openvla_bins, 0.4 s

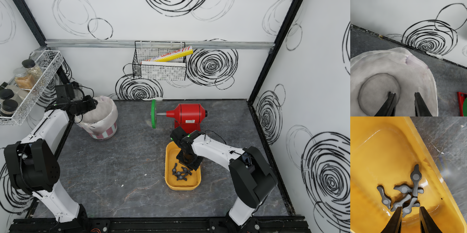R 64 226 863, 1 55 83, 83 46 -31, 25. L -405 -66 913, 13 -20 97, 91 -37 -20, 26. Camera 883, 1 -64 -76

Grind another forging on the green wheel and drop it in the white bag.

128 128 128 128 128 128 71 128 128 128 128 128 128 76
